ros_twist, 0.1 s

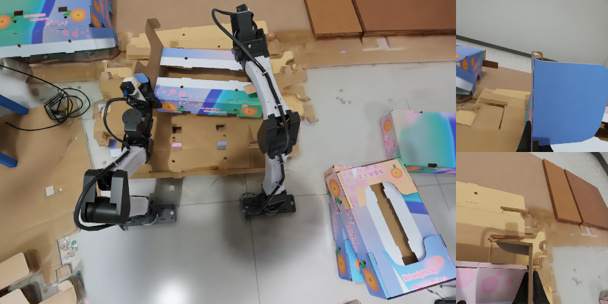R 542 -207 313, 75 -38 -54, -11 -88 47, 3. L 412 181 276, 99 -10 13, -13 -96 26, 3. Camera -151 -29 1017, 36 -6 -93, -8 -100 3

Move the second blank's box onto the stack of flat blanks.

right_twist: {linear: {x: -0.008, y: -0.001, z: -0.036}, angular: {x: 0.00, y: -0.06, z: 0.01}}
right_gripper: {position: 0.000}
left_twist: {linear: {x: -0.006, y: 0.002, z: -0.045}, angular: {x: 0.00, y: -0.04, z: 0.01}}
left_gripper: {position: 0.000}
